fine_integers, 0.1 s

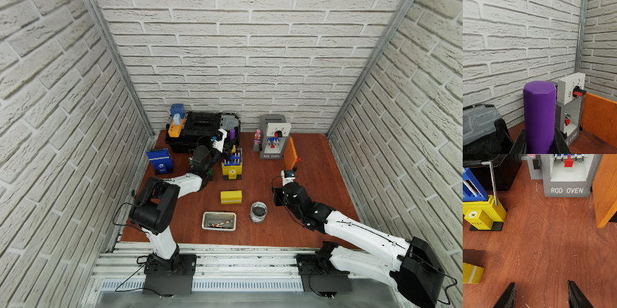R 274 -147 147, 79 19 -58, 15 -98 -12, 46. L 448 60 279, 74 -66 13, -66 -75 -1, 20. Camera -117 68 885, 62 0 -78, 0 -100 1
27416,-14653,14719,-26449,-1225,-13454,4621,44826,5961,27926,16624,-6358,19059,1973

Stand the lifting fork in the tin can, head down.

27413,-14655,14714,-26441,-1211,-13460,4636,44745,5864,27157,16638,-6374,19032,0
